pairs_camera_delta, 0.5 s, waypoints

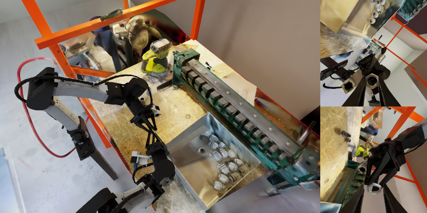R -29 113 733, -27 -80 54, -35 -44 -82, 39. L -31 96 743, 59 79 -17, 60 -56 -57, 25. Camera 875, 1 -56 -83

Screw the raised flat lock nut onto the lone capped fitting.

R: position x=+0 y=+0 z=+0 rotation rx=+0.4 ry=+0.4 rz=+0.1 grip=-1 | L: position x=-2 y=+0 z=+2 rotation rx=+0.7 ry=-0.8 rz=-1.0 grip=-25
